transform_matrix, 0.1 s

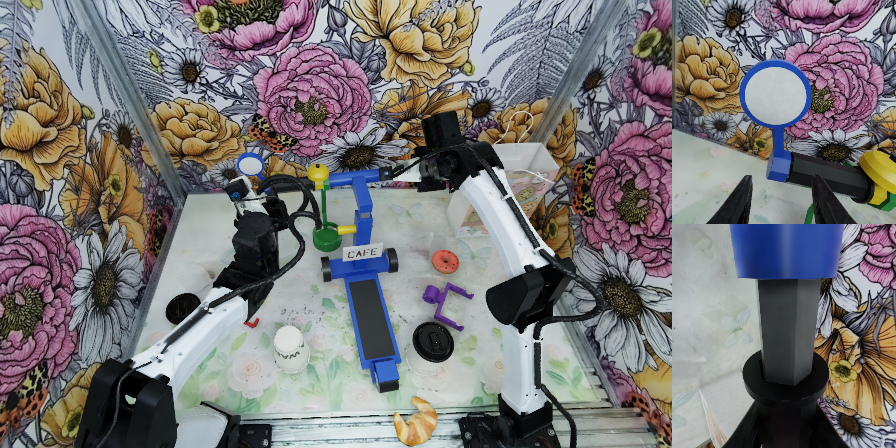R 528 -151 292, 70 8 -71, 70 9 71, 32. L 424 215 322, 99 10 -1, 10 -93 35, 44. Camera -109 72 860, 64 -2 -77, -3 -100 0
right matrix: -0.125 0.700 0.703 0.528 0.992 0.095 0.083 -0.151 -0.009 0.708 -0.706 0.292; gripper: 0.032
left matrix: -0.027 0.102 0.994 0.424 0.347 -0.932 0.105 0.215 0.937 0.348 -0.010 0.322; gripper: 0.044

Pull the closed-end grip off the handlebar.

right matrix: -0.073 0.704 0.706 0.531 0.996 0.082 0.022 -0.174 -0.043 0.705 -0.708 0.291; gripper: 0.019
left matrix: -0.025 0.103 0.994 0.424 0.348 -0.932 0.105 0.215 0.937 0.349 -0.013 0.322
